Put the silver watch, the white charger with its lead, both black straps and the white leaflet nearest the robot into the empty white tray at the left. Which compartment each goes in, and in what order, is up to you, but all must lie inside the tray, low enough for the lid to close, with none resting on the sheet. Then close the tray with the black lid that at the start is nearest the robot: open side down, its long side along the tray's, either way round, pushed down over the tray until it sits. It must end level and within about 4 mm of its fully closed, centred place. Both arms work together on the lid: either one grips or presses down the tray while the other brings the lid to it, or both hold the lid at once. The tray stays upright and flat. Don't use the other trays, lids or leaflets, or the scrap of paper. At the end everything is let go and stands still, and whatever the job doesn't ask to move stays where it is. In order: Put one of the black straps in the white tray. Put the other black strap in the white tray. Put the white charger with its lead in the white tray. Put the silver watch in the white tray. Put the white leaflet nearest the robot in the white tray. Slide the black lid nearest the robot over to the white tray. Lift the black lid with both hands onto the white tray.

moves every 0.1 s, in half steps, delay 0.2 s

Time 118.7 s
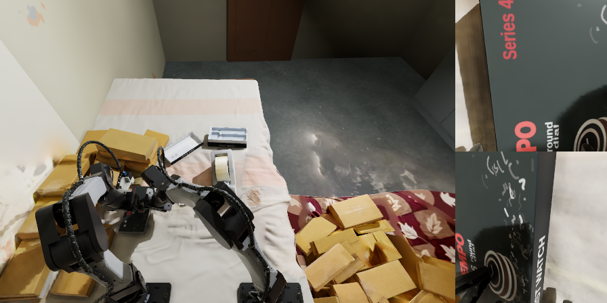C551 R428706348447584509585553503039 L407707349512597519599489495064

R564428498 L516360496
R555410498 L530368485501502491500
R548412494501498505500 L541394473494502487500
R532440489 L544442466488502481500
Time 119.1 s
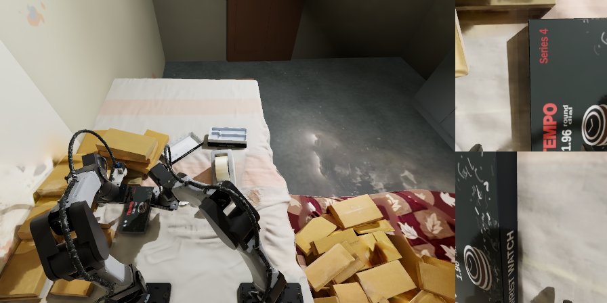C551 R435704349449586510586551502039 L402693352501597524600500497064

R522468483 L543472467488504481500
R513482482 L539484474490504482500
R510482483 L535484484496504484500
R508480486 L532482489498504485500
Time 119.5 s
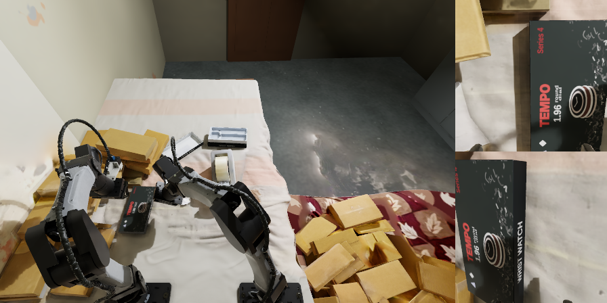C551 R439697350448585511585552503039 L403685350501598522600499497064

R507480488 L530482492499504486500
R505478491 L529482494501504487500
R503480495 L525486496502502489500
R501488498 L518492497501502491500
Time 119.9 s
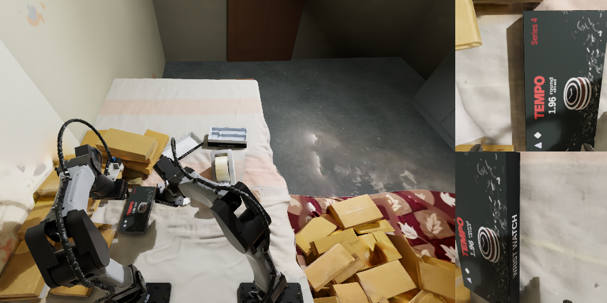C551 R440696348448585509586552502039 L404684349503598520600497497064

L509496501
R500504500
R500504500
R500504500
